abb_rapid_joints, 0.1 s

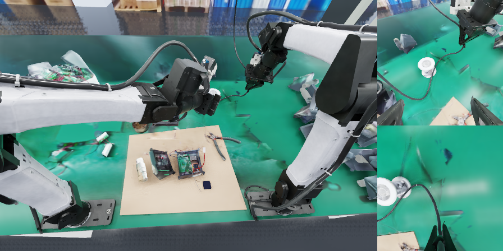R joints 0 110 94 -61 -5 11, 421 -289 129, 25 10 -96, -15 -98 -14, 5. L joints -58 97 68 0 -16 -9, 307 -90 198, 68 -56 -46, -63 -77 0, 83. Camera -83 -2 552, 59 -5 -80, -5 -100 2
T_ROB_R: MoveAbsJ [0.5,109.7,94.5,-60.5,-4.8,11.4], vmax, fine, tool0;
T_ROB_R: g_MoveTo 5.0;
T_ROB_L: MoveAbsJ [-58.5,97.3,68.2,-0.4,-16.3,-8.7], vmax, fine, tool0;
T_ROB_L: g_MoveTo 82.9;

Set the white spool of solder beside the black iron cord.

T_ROB_R: MoveAbsJ [0.4,110.7,94.5,-58.7,-5.6,10.3], vmax, fine, tool0;
T_ROB_R: g_MoveTo 0.0;
T_ROB_L: MoveAbsJ [-58.8,96.0,68.0,-3.7,-15.1,-8.4], vmax, fine, tool0;
T_ROB_L: g_MoveTo 83.4;
